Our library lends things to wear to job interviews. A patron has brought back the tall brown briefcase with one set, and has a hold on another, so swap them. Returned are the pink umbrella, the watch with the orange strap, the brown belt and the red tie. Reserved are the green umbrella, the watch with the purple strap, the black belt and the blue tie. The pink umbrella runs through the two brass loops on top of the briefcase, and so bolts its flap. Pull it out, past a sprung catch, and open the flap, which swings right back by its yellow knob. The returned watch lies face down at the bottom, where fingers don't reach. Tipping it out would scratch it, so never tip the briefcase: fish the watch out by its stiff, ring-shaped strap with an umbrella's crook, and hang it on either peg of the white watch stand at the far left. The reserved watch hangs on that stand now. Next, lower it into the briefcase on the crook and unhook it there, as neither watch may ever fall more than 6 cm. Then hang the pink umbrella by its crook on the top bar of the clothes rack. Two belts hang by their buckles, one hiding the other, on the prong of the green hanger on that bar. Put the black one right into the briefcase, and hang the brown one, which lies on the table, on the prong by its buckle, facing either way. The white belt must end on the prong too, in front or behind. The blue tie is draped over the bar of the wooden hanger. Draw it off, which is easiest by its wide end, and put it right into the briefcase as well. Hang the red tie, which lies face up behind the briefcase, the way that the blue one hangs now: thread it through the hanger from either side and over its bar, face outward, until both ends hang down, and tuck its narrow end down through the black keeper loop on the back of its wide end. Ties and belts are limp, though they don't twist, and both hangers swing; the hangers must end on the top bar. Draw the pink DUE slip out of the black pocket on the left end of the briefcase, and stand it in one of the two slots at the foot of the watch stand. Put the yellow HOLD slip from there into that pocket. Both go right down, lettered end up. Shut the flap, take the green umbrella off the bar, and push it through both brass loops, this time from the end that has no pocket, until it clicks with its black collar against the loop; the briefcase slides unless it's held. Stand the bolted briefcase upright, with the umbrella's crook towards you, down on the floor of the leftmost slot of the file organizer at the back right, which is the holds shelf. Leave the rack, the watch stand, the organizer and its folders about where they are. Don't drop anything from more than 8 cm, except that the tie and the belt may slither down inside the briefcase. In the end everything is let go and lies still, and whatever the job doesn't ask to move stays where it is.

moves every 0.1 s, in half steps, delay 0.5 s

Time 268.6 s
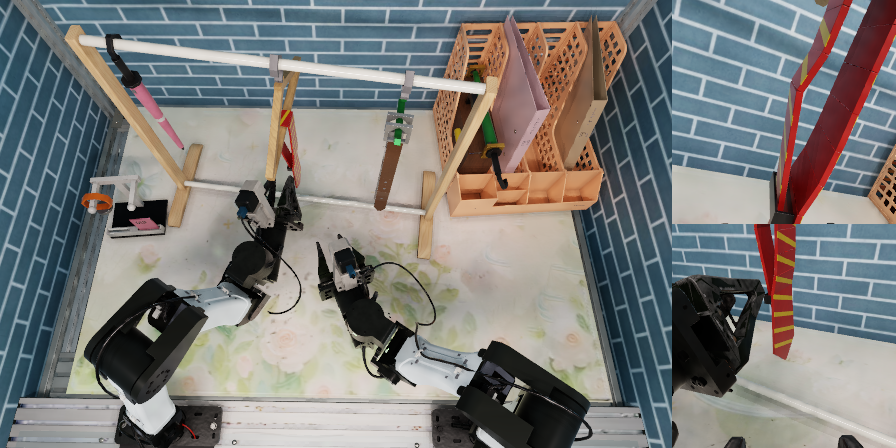C567 R497682320463505593593500537039 L473680347515487598593470481039

L500486496
L500482496
L500482496
L500482496
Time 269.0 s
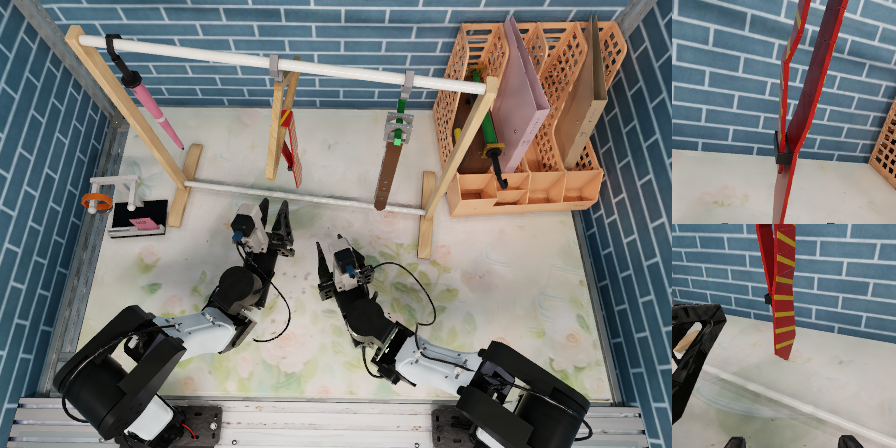C567 R497682320463505593593500537039 L471681337520491598596479479039

L500484496
L500490498
hold
hold
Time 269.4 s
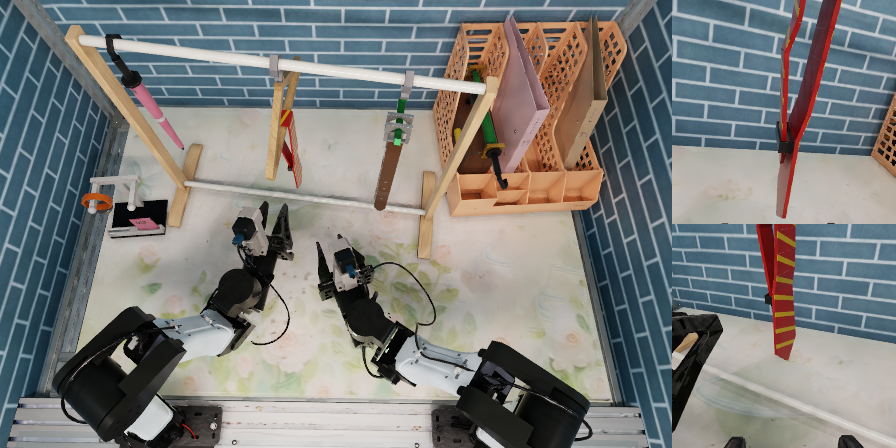C567 R497682320463505593593500537039 L471682336520492598596481479039

hold
hold
hold
hold
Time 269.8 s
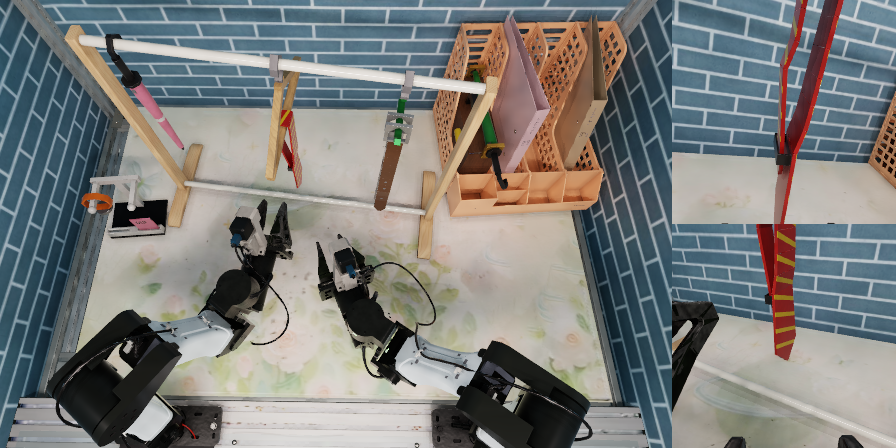C567 R497682320463505593593500537039 L471680336520490597596480478039

hold
hold
hold
hold
hold
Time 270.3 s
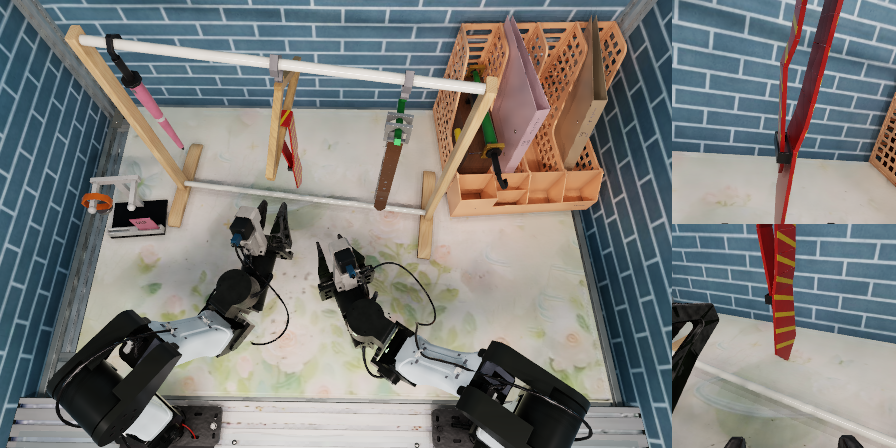C567 R497682320463505593593500537039 L471680336520490598596481479039

hold
hold
hold
hold
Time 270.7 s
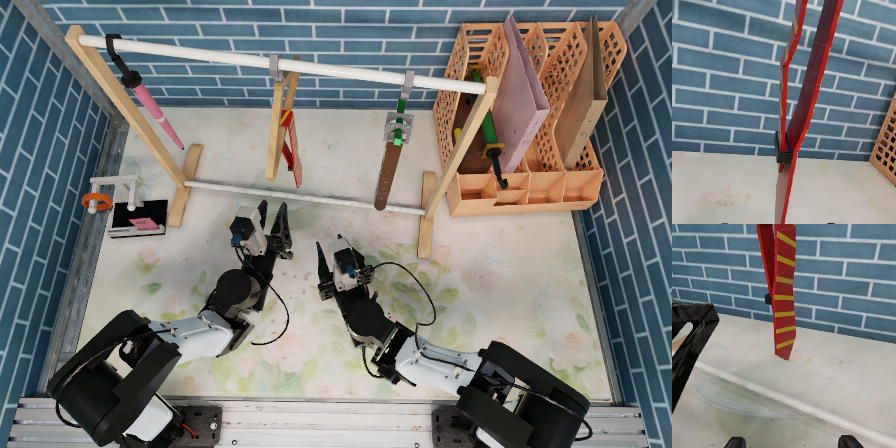C567 R497682320463505593593500537039 L471680336520490598596481479039

done
